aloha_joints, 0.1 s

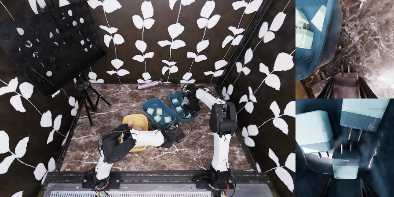R joints 9 125 103 -70 0 -5, 405 -239 45, -5 -1 -100, 25 -97 -1, 50. L joints -66 113 74 -30 -29 -19, 246 -55 31, 55 -8 -83, -57 -76 -31, 43. Camera -129 59 867, 64 0 -77, 0 -100 1
[-1.147, 1.967, 1.297, -0.532, -0.505, -0.332, 0.46, 0.161, 2.187, 1.793, -1.224, -0.001, -0.092, 0.53]

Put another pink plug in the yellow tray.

[-1.197, 1.854, 1.446, -0.893, -0.534, -0.426, 0.00, 0.164, 2.003, 1.773, -1.382, 0.005, -0.088, 0.53]
